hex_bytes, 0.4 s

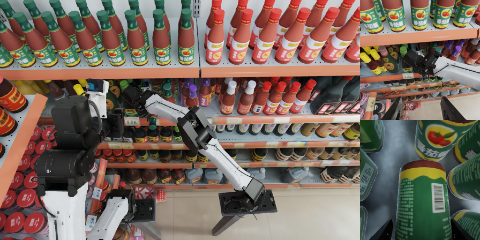R -150 843 631, 9 79 60, 99 -14 4, 72. L -198 489 355, 10 50 86, 99 0 -12, 51. Camera 881, -2 84 55, 100 2 0

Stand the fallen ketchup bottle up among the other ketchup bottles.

7FA80480780C7FD802ABA80080080080080080076F
